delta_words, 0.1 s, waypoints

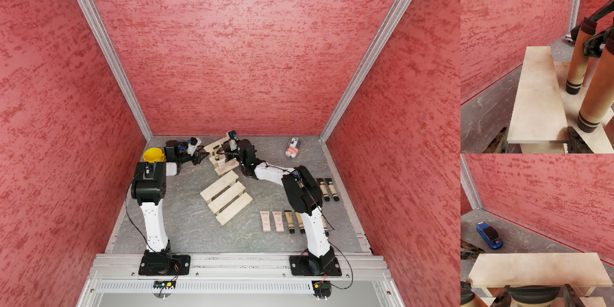R -11 728 651, -54 25 80, 83 0 56, 47. L -128 776 645, 82 20 54, 55 1 -83, 51. Camera 894, 1 78 63, 100 -1 0

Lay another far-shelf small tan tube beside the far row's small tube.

R left 1 down 4 near 3 tipnear 1 tipright 1 close 23 L right 0 tipaway 0 close 7
